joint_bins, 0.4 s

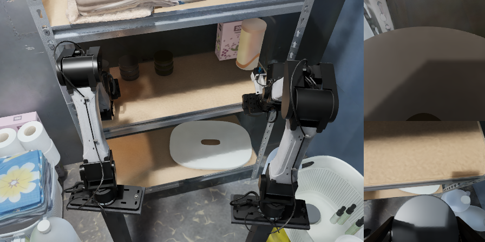R joints -2 93 42 -2 -11 -13, 382 -210 48, 60 17 -78, 25 -97 -2, 78. L joints 14 115 33 62 -7 -2, 437 357 52, 88 34 -34, 35 -94 -2, 78. Camera -417 -24 823, 67 6 -74, 9 -100 0

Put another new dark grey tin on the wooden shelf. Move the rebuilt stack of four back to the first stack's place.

143 133 146 116 139 141 182 128 137 127 138 128 128 180
